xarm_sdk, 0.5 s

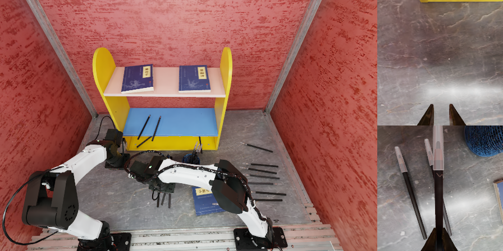R 198 69 86, 24 -7 -97, -22 -98 2, 7. L 309 281 79, 23 0 -97, -1 -100 0, 19. Camera -125 -22 855, 66 -2 -75, -3 -100 0
right.set_servo_cartesian([198.4, 68.5, 86.2, 179.1, -14.2, -12.4])
right.set_gripper_position(65)
left.set_servo_cartesian([309.5, 280.7, 78.7, -179.7, -13.5, -0.4])
left.set_gripper_position(170)

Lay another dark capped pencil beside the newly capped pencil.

right.set_servo_cartesian([207.1, 87.1, 60.7, 179.8, -12.3, -3.6])
right.set_gripper_position(0)
left.set_servo_cartesian([309.7, 280.7, 78.9, -179.8, -13.7, -0.4])
left.set_gripper_position(176)
